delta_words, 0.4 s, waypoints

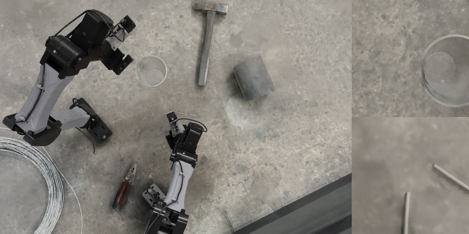R 0 1109 10, -21 85 48, 92 0 40, 16. L -170 822 250, 34 89 30, 65 0 -76, 92. Camera 1134, 0 100 5, 100 0 0

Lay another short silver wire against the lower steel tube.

R right 2 down 13 near 11 tipnear 3 cw 3 open 1 L right 0
